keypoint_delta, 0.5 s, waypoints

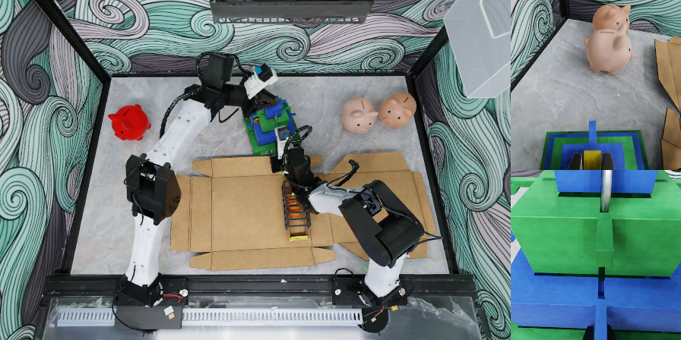R 70 826 399, -27 41 87, 95 0 30, 5. L 45 707 477, 87 45 21, 26 -6 -96, 12. Camera 893, 0 94 35, 100 0 0

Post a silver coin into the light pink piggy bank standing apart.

R488513523502508497492507494 L491502508492505529496501505
